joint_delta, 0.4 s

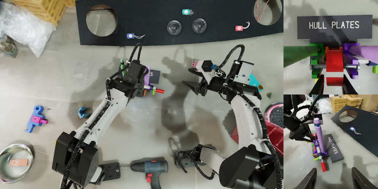R joints -25 79 56 -36 -66 -57, 330 -214 224, 57 75 -35, 79 -61 -1, 59. L joints -34 103 78 -41 -7 -12, 363 14 119, 40 -11 -91, -33 -94 -3, 29. Camera 87 17 829, 30 -5 -95, -15 -99 0

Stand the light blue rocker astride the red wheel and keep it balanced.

R500500500500500500501 L494443528466495496499
